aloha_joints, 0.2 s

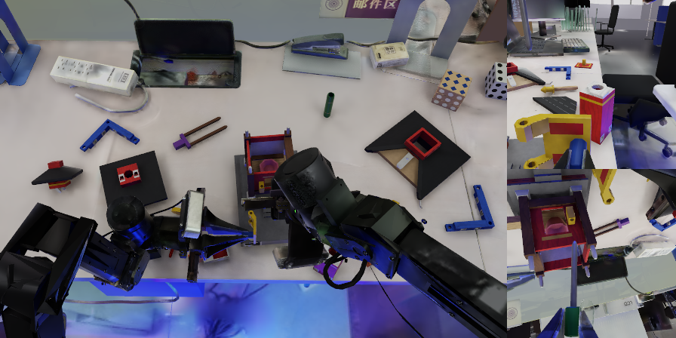R joints 47 86 78 -40 15 -146, 322 -41 223, 62 29 -73, -17 96 23, 9. L joints -19 118 37 85 73 -2, 288 27 111, -4 -100 2, -100 4 0, 10. Camera 0 -2 862, 48 1 -88, -1 -100 -1
[-0.334, 2.065, 0.649, 1.476, 1.274, -0.029, 0.12, 0.820, 1.507, 1.363, -0.695, 0.256, -2.542, 0.11]

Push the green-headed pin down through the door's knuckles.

[-0.336, 2.178, 0.822, 1.420, 1.314, -0.040, 0.00, 0.797, 1.575, 1.405, -0.653, 0.231, -2.698, 0.00]
